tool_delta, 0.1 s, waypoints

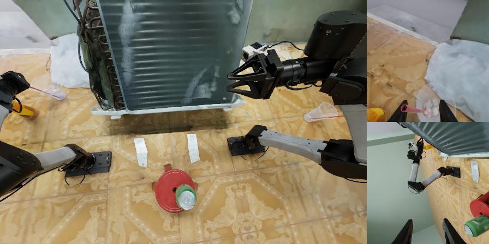R 143 280 205, -95 30 -4, 30 94 -17, 41. L -634 500 340, -44 48 76, 83 -12 55, 41. Camera 696, 7 94 33, 100 -7 0

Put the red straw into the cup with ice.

R502501501499500500501 L495500495500501500501
